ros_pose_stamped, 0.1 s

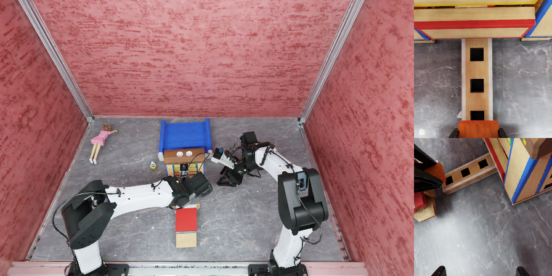R 326 -122 93, 0 67 -74, 93 -28 -25, 55. L 276 19 52, 49 2 -87, 5 -100 1, 30. Camera -126 -62 893, 64 0 -77, 0 -100 0
right_pose: {position: {x: 0.3262, y: -0.1220, z: 0.0934}, orientation: {x: -0.774, y: -0.523, z: -0.199, w: 0.297}}
right_gripper: {position: 0.0552}
left_pose: {position: {x: 0.2757, y: 0.0188, z: 0.0522}, orientation: {x: -0.967, y: -0.027, z: -0.252, w: 0.003}}
left_gripper: {position: 0.0299}

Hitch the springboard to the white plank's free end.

right_pose: {position: {x: 0.3262, y: -0.1220, z: 0.0933}, orientation: {x: -0.774, y: -0.523, z: -0.198, w: 0.297}}
right_gripper: {position: 0.0563}
left_pose: {position: {x: 0.2753, y: 0.0206, z: 0.0530}, orientation: {x: -0.967, y: -0.023, z: -0.253, w: 0.003}}
left_gripper: {position: 0.0000}
